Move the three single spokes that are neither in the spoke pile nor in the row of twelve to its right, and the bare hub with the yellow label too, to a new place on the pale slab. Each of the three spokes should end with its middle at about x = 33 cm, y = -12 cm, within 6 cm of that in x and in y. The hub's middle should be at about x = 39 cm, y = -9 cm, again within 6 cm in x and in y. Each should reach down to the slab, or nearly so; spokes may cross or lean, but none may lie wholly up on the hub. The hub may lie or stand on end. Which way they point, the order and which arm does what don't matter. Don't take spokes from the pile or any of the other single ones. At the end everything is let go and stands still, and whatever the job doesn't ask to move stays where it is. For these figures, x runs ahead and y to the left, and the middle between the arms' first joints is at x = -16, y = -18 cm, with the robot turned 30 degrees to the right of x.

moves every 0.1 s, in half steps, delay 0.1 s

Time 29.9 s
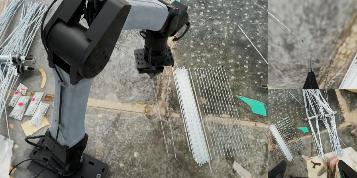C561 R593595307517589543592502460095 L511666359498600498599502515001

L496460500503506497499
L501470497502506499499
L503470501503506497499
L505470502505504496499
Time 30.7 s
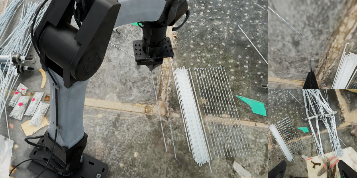C561 R593595307517589543592502460095 L511659360500600499599500513001

hold
hold
L486484508500494500499
L473466519500488500499
L451462537500480500499
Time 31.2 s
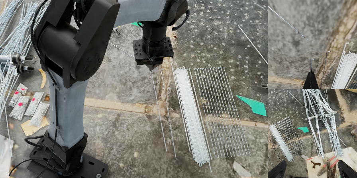C561 R593595307517589543592502460095 L510659360500600499599501514001

L436466553502476499499
L434480549501478502499
L433492546499480503499
L435496547499480503499
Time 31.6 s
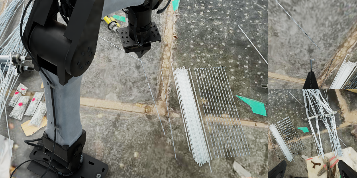C561 R593595307517589543592502460095 L501653368501600500596499527001

L436502548499480503499
L433508552496480502499
L431516551495480502499
L435520547493482503499
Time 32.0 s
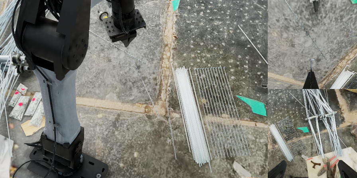C561 R593595307517589543592502460095 L491651376502600502592498538001

L435520547493480503499
L434518549495480502499
L438518548495480502499
L433520546495480502499
